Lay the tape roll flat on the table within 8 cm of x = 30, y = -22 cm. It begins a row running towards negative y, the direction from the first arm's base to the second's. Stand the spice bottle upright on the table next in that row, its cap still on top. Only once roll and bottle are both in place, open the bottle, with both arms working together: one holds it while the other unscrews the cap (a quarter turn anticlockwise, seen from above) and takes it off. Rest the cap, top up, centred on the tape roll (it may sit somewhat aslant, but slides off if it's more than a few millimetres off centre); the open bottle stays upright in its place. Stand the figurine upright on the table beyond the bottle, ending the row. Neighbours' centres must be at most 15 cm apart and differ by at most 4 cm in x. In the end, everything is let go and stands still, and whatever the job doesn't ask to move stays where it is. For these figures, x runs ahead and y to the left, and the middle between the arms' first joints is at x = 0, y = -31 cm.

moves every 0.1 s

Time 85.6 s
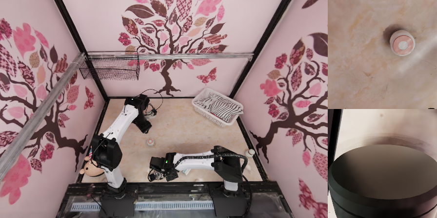C551 R513718303499599515469486594048 L472682357505600504570499429070

R470431538537531541490
R468437554538533544490
R471444563537533544490
R476450564535533544490
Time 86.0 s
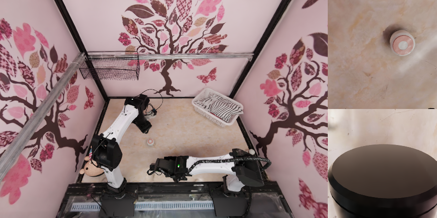C551 R510708314479586547503453588048 L472682357505600504570499429070

R478448563533533546490
R481446562531534548490
R482443559530534551490
R485443554529533552490
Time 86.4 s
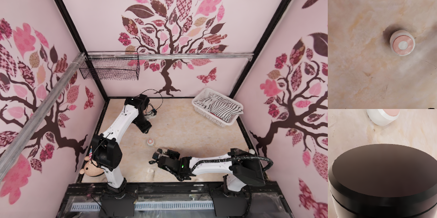C551 R510707327474568568535441573048 L472682357505600504570499429070

R488445550529534553490
R491451546527534552490
R495457543526534551490
R499461540525534551490
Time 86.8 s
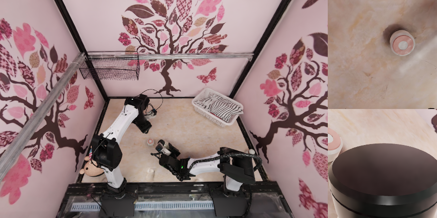C551 R509705340477542588573448544048 L472682357505600504570499429070

R502461538525534552490
R504462535525534551490
R506464533524533550490
R503466531523530547490
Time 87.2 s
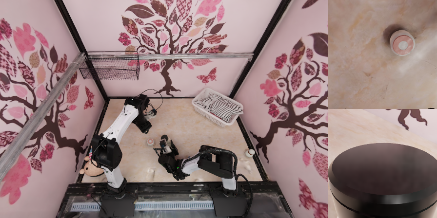C551 R510708349492522597593466515048 L472682357505600504570499429070

R498468530522528546490
R495476523518521538490
R495487516514516530490
R498491509510511523490
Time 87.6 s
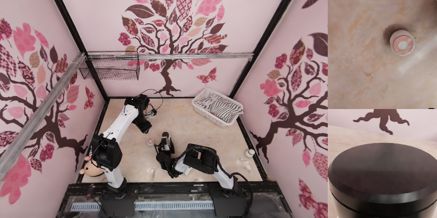C551 R509711356505511599599485497048 L472682357505600504570499429070

R499492505509509519490
R499493503507506515490
R499498502505505512490
R499500502504504509490
